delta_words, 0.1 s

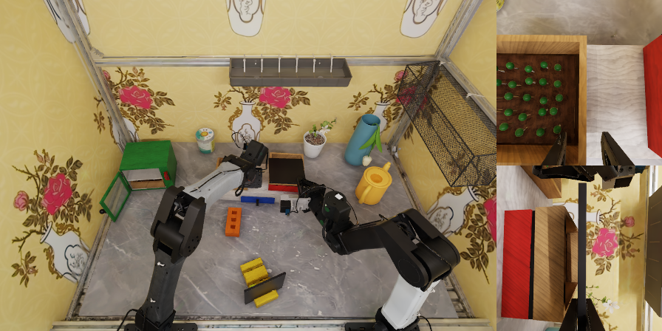R 170 739 558, -39 11 92, 1 -99 12, 6. L -6 795 608, 2 85 53, 100 1 -5, 31. Camera 894, 0 76 65, 100 0 0

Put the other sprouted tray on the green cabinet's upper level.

R right 1 down 9 away 1 tipaway 1 close 6 L left 1 down 7 away 8 cw 1 close 2
